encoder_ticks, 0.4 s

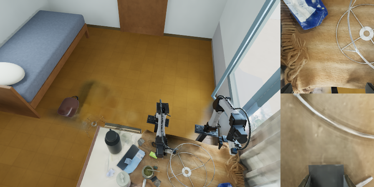R joints 9 101 58 -43 -21 -71, 295 -122 22, 1 36 -93, 99 -15 -5, 43. L joints 13 76 97 -84 6 12, 271 275 305, 47 0 -88, 0 -100 -1, 93. Camera 787 -227 1500, -58 -13 -81, -22 97 0
2151,3199,2711,1559,1810,1243,43,2197,2910,3156,1095,2114,2182,93

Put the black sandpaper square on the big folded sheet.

2109,3147,2739,1495,1791,1196,41,2197,2910,3156,1095,2114,2182,93
